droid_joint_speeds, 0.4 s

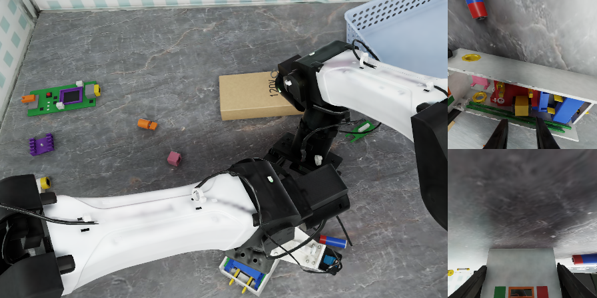R joints 33 133 101 -75 -28 57, 275 -34 32, -47 26 -84, -49 -87 0, 72. L joints -63 106 73 -54 -14 50, 192 22 63, 22 8 -97, -91 36 -18, 30. Camera -1 5 713, 47 11 -88, 6 -99 -9

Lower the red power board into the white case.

[0.00, 0.00, 0.00, 0.00, 0.00, 0.00, 0.33, 0.02, 0.02, -0.02, 0.04, 0.00, 0.03, 0.67]
